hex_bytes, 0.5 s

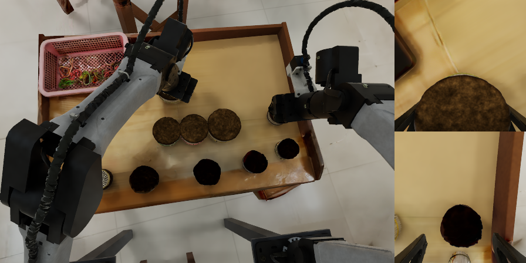R 288 556 228, -5 95 32, 99 0 15, 80. L -12 602 303, 12 94 32, 93 1 -38, 92. Camera 636, 9 96 27, 100 -10 0

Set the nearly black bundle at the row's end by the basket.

80080080080080080025685F8016FA810855803547
